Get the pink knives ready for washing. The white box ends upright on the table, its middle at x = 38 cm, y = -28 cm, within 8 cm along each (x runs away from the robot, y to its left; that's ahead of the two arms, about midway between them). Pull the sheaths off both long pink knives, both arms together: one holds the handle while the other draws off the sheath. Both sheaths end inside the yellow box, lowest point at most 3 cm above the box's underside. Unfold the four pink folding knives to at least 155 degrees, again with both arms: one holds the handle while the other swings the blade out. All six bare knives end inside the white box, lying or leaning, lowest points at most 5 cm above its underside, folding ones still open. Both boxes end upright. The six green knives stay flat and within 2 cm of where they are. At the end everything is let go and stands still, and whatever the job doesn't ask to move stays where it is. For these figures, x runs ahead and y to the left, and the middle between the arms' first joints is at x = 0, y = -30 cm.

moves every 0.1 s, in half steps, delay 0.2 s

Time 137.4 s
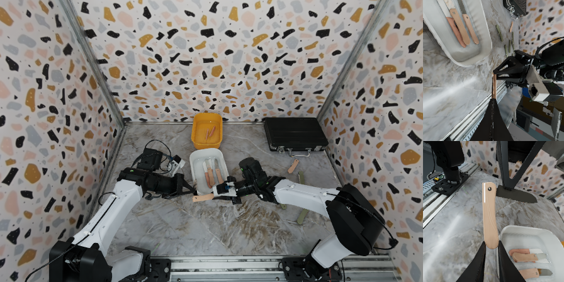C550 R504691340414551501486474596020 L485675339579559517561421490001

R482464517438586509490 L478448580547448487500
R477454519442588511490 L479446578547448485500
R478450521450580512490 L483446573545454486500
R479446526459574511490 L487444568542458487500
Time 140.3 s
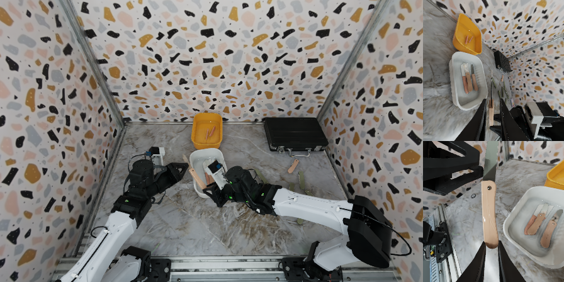C550 R497681342427558537560528575020 L480663357562531572554417489022

R498506504493502495490 L471494460
R499512513487508490490 L474496453
R501524535470522473490 L501504423499508508500
R500534554458536459490 L526508394502512512500
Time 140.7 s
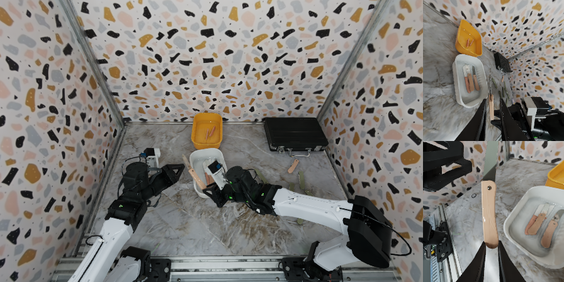C550 R497681341427558536560528575020 L476660354560529574556418487022

R507554568452548444490 L546514387504512517500
R526576564449554429490 L547532400502508520500
R541588553449554423490 L532550433499498523500
R551588545454554423490 L517558457498488525500
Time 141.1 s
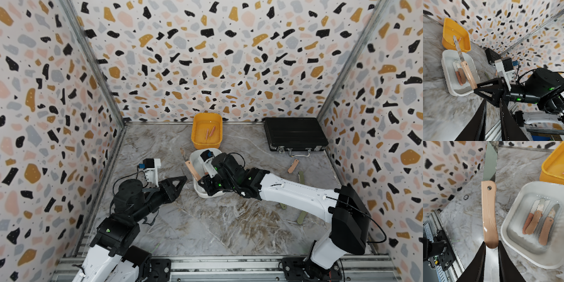C550 R492680350440572535573530561020 L482653336569522570555421471022

R560582533460548428490 L500546478500482522500
R563572526465544432490 L492536493501480518500
R562560512473534444490 L483532510499478513500
R559550503479526455490 L481528514498482510500
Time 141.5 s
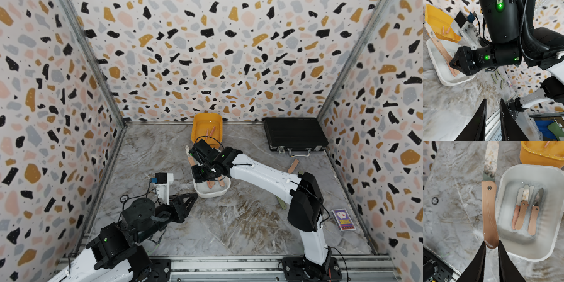C550 R490686359467589531589519541020 L489656325572525565558427464022

R558540491485516464490 L485526511495488507500
R546528493490510472490 L491526507495492507500
R534524497493508480490 L494526504495494507500
R528526501494506483490 L495526502496496505500
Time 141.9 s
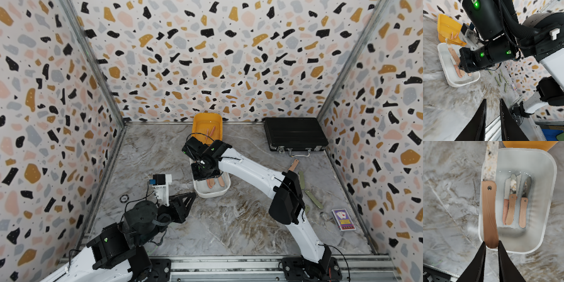C550 R494691362487596525596506527020 L488657326566526570562429467022

R523526501496506483490 L497524503496496505500
R523526503495504485490 L498520499
R519522501496504488490 L500508500
R513514501497502490490
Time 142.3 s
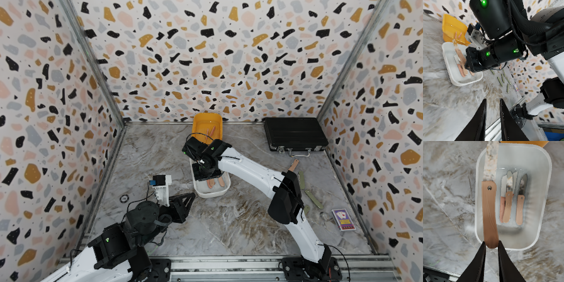C550 R496691361491597524597503526020 L487659326564528571565430470022

R506504500
hold
hold
hold
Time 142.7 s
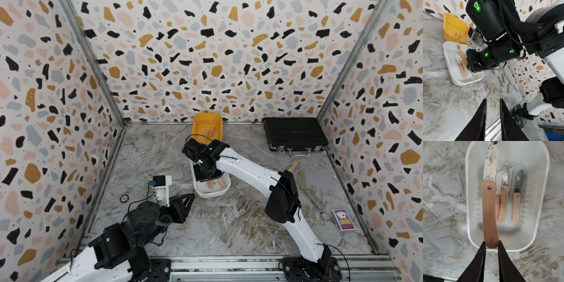C550 R498694362497597522597498524020 L487660326564529572565430471022

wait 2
R500518500
R501540503501502503490
R503578503
R500596504505504504490
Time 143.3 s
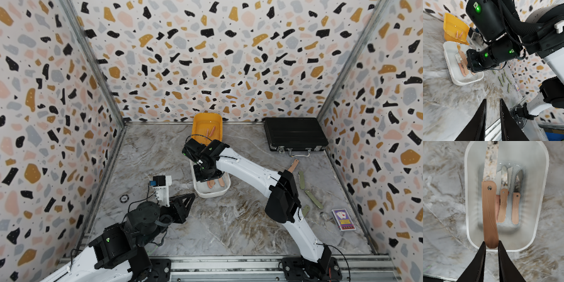C550 R498696362498598522597497524020 L487660326564529572565430471022

R491568511509504510490
R482536517514502514490
R476500521513502516490
R483488515510500513490
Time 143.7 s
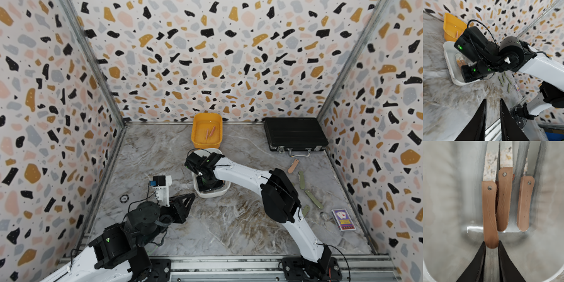C550 R501714360503598519597493523020 L487660326564529572565430471022

R491482507507500509514
R494484504506500507512
R497486501504500506510
R500484500
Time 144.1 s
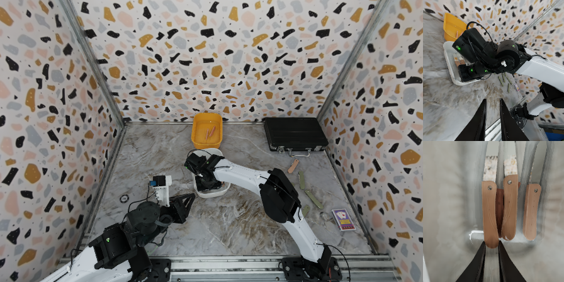C550 R499715362499597522597496523026 L487660326564529572565430471022

R501482498
R497480501
R497484503
R498494499
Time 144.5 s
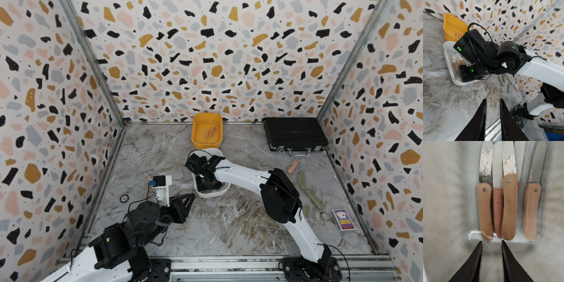C550 R499714362498597523597497523031 L487660326564529572565430471022

R501504498
R501506498
R501506498
R501504498
